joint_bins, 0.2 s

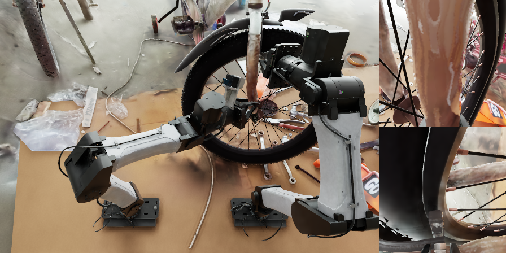R joints 7 66 100 -59 -9 93, 295 -168 448, 87 27 -42, -44 1 -90, 18. L joints -58 80 57 17 1 -25, 248 -162 311, 52 -84 -11, -75 -52 41, 26. Camera -176 40 843, 54 -2 -84, 0 -100 2

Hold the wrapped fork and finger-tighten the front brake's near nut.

129 128 128 128 130 128 46 128 128 128 127 128 127 49
